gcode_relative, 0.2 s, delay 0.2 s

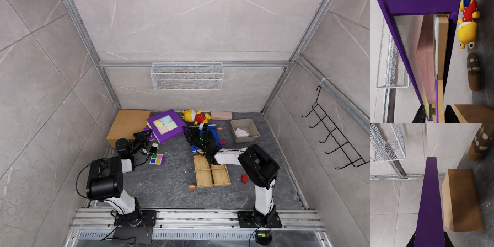R 421 66 197, 73 68 -4, -4 -2 -100, 23. L 402 262 191, 80 -59 -2, -2 0 -100, 21. Camera -122 54 892, 65 1 -76, 1 -100 0

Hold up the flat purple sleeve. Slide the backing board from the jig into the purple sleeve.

T1 G91 G1 X-0.2 Y0.4 Z0.2 A0.0 B0.0 C0.0 S0.0
T2 G91 G1 X-15.1 Y11.2 Z-0.4 A0.0 B0.0 C0.0 S36.0
